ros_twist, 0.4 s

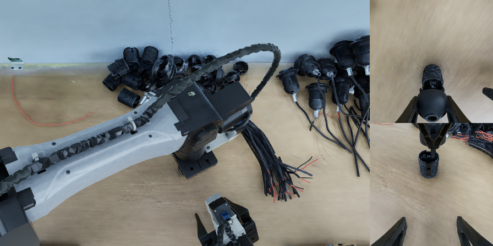R 103 -64 34, 73 39 -56, 47 -88 1, 67. L 204 -13 83, -1 0 -100, -89 -46 1, 37. Camera 54 -5 687, 35 0 -93, 0 -100 0

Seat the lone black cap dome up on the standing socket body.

right_twist: {linear: {x: 0.000, y: 0.000, z: 0.000}, angular: {x: 0.00, y: 0.00, z: 0.00}}
right_gripper: {position: 0.067}
left_twist: {linear: {x: -0.001, y: 0.001, z: -0.001}, angular: {x: 0.01, y: 0.00, z: 0.00}}
left_gripper: {position: 0.032}
